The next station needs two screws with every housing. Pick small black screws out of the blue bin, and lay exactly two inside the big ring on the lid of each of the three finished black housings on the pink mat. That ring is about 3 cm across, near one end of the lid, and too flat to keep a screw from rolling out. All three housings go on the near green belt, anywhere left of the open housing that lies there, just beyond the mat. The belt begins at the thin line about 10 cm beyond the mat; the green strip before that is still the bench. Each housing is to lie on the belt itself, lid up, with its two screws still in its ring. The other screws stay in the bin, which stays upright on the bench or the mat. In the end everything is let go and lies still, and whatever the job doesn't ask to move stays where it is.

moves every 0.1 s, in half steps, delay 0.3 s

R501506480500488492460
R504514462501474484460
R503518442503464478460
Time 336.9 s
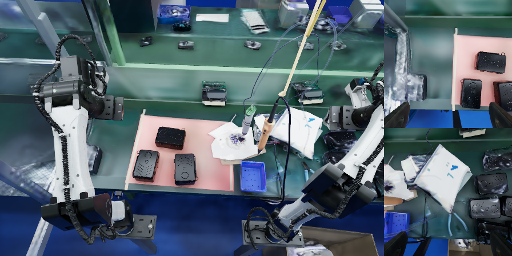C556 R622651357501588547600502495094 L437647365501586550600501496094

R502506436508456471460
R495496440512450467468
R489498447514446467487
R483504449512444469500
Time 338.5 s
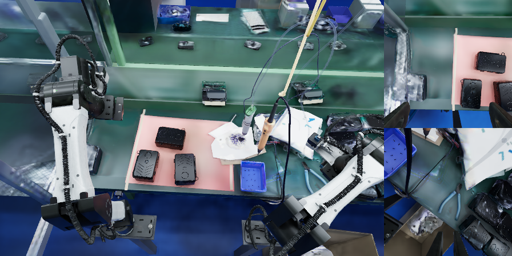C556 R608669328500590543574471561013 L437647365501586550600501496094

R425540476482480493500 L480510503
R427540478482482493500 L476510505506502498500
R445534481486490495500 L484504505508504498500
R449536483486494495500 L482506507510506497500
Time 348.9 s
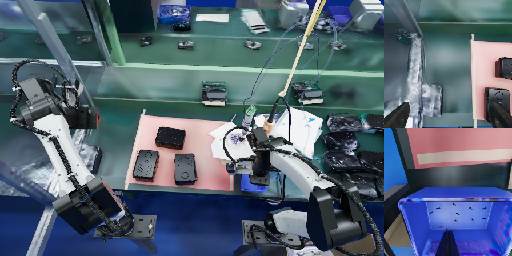C556 R563711333500600501512499599000 L416658367504580560600499494094

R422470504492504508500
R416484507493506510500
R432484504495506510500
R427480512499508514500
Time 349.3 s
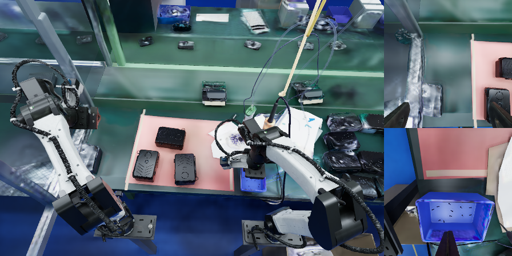C556 R555701335499600502508498600000 L416658367504580560600499494094

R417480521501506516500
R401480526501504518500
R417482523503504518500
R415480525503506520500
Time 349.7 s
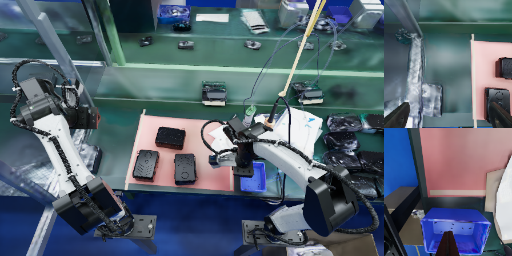C556 R546702336499600499508501600000 L416658367504580560600499494094

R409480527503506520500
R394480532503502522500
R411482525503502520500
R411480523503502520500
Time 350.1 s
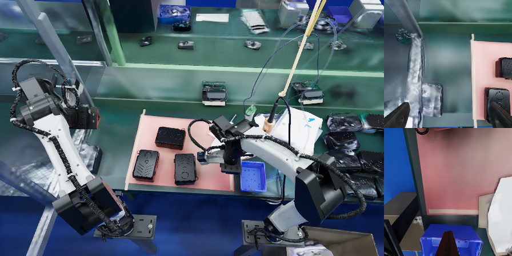C556 R535702339496600499508502600000 L416658367504580560600499494094

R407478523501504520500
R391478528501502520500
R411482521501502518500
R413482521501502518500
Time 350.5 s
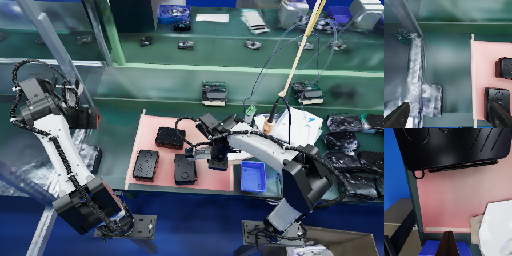C556 R524702343492600499507501600000 L416658367504580560600499494094

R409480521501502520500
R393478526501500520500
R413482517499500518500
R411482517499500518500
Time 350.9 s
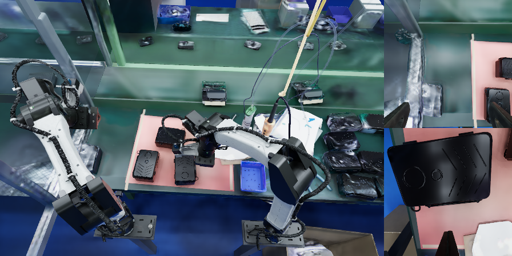C556 R512702346488599500507500600000 L416658367504580560600499494094

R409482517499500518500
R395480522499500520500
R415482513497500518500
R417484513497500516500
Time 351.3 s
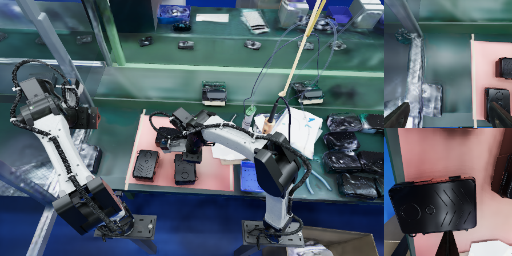C556 R500702350484599501507500600000 L416658367504580560600499494094

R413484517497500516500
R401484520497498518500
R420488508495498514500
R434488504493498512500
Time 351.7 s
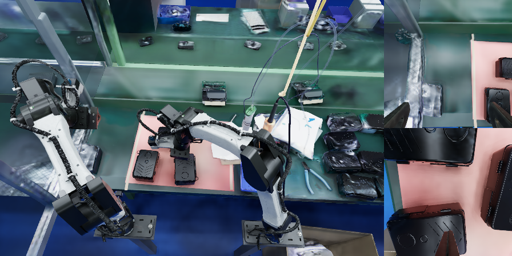C556 R488702354479598503506499600000 L416658367504580560600499494094

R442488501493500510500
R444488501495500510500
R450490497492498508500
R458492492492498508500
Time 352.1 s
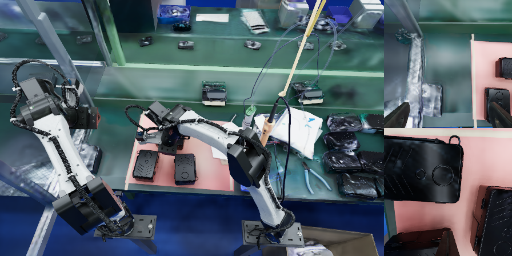C556 R476702359473596504506498600000 L416658367504580560600499494094

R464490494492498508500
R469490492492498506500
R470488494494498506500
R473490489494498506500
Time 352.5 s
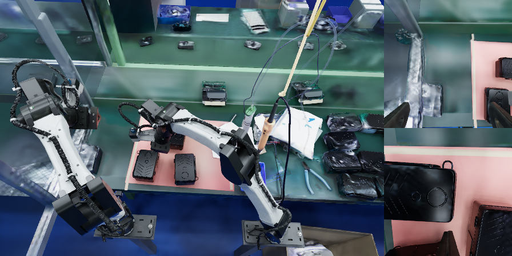C556 R470702361471596504506498600000 L416658367504580560600499494094

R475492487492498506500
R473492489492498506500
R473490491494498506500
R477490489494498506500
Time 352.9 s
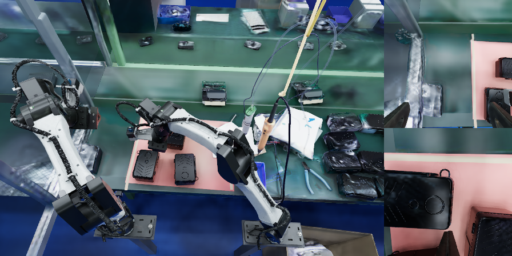C556 R468702362470595504506498600000 L416658367504580560600499494094

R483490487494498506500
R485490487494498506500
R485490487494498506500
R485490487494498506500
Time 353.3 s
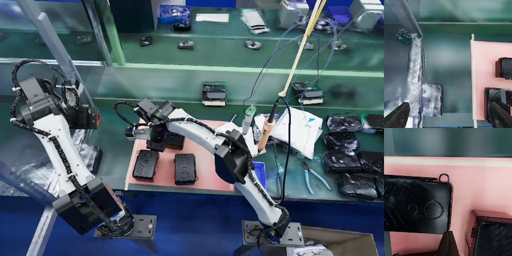C556 R466703362470595504506498600000 L416658367504580560600499494094

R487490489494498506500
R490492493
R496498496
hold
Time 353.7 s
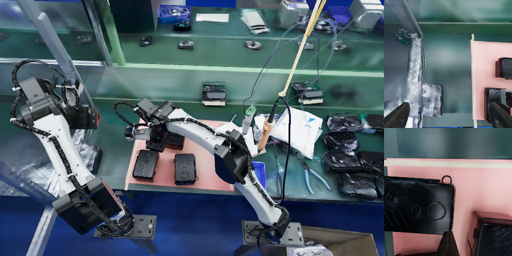C556 R465702362469595502506499600000 L416658367504580560600499494094

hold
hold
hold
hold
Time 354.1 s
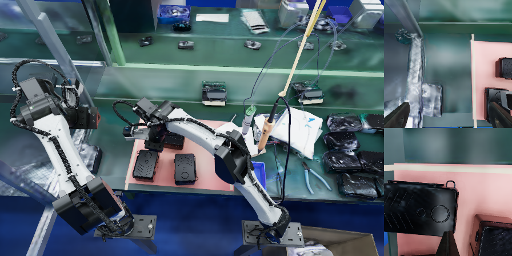C556 R464701361467594501505501600000 L416658367504580560600499494094

hold
R500498502
R500496502
R500472502504500504500
R500450502508500508500
R502428500511500511500
R502406500515500515500
R524412495513500513500
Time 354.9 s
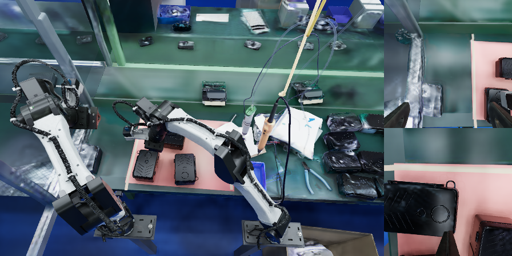C556 R464701361467594500505501600000 L416658367504580560600499494094

R545420487513502509500
R571442482510502503500
R579460488510502501500
R568470496512502501500
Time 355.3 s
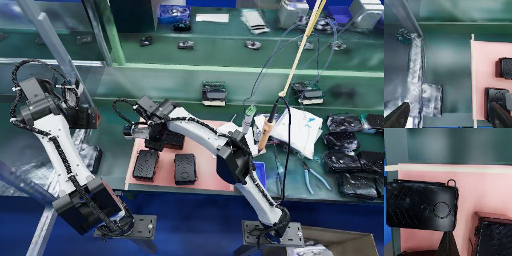C556 R465698360466594501505501600000 L416658367504580560600499494094

R572474504514502501500
R577474508514502501500
R586476503516500501500
R588474505516500499500
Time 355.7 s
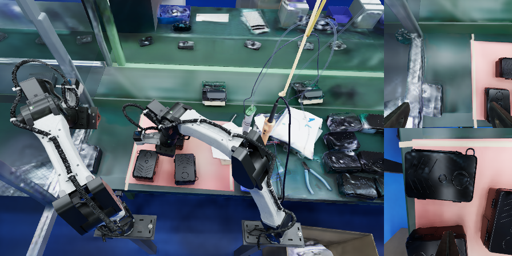C556 R477696352471596498506504600000 L416658367504580560600499494094

R590476503518500499500
R588480503516498497500
R592486499516498495500
R594488499516498495500
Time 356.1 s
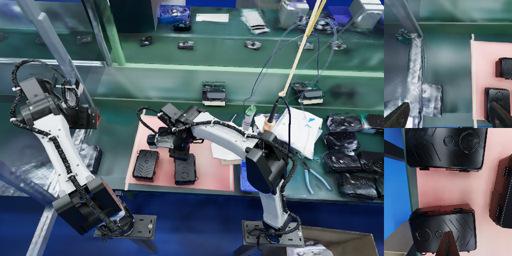C556 R490697349474597497507505600000 L416658367504580560600499494094

R596490497516498493500
R596490497516498493500
R596492497514498493500
R598496493514498491500
